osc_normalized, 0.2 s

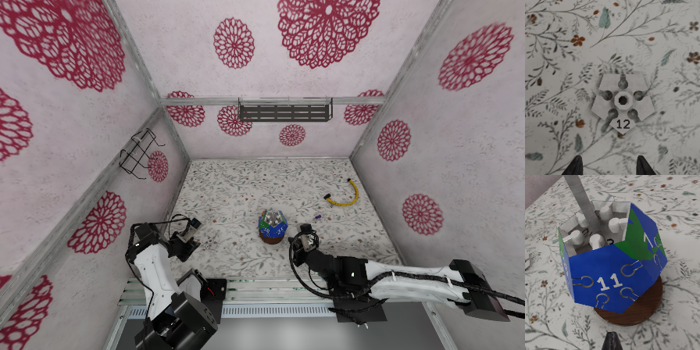R 152 -53 140, 70 55 -45, 47 -83 -28, 0. L 157 345 101, 42 -27 -86, -57 -82 -2, 38. Camera -56 59 799, 64 0 -77, 0 -100 0

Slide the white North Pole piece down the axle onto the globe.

[0.000, -0.001, 0.002, 0.000, 0.000, 0.000, 1.00, 0.001, -0.017, -0.058, -0.004, -0.014, 0.019, 0.17]
